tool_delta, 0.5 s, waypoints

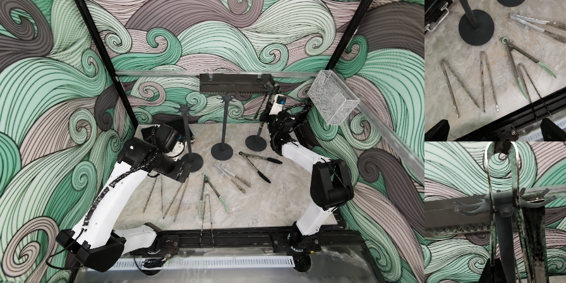R 285 521 691, -1 -11 99, 99 12 3, 3. L -130 567 344, 16 92 37, 92 0 -40, 94. Camera 865, 1 76 65, 100 -1 0

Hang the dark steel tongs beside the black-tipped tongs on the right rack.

R466506495499498500497 L500500500500500500500
